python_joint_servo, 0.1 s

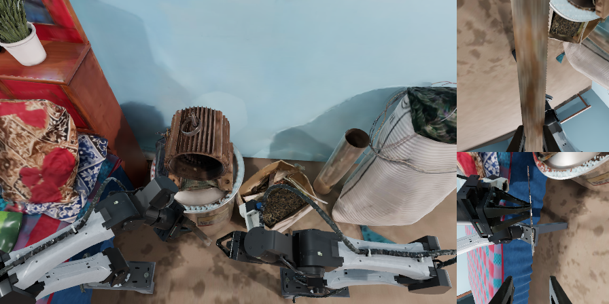R joints 86 53 54 -41 11 83, 52 -24 643, 24 73 -64, 7 -67 -74, 36. L joints -50 58 49 -51 20 -108, 115 80 574, 4 -59 -80, 78 -49 40, 19. Camera -119 -26 1373, 52 0 -85, 3 -100 1
right.servo_j([1.499, 0.929, 0.936, -0.714, 0.190, 1.453])
right.gripper.move(0.036)
left.servo_j([-0.873, 1.008, 0.863, -0.886, 0.357, -1.882])
left.gripper.move(0.019)

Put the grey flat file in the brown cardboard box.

right.servo_j([1.501, 0.932, 0.950, -0.711, 0.240, 1.465])
left.servo_j([-0.863, 1.002, 0.872, -0.837, 0.390, -1.871])
left.gripper.move(0.006)
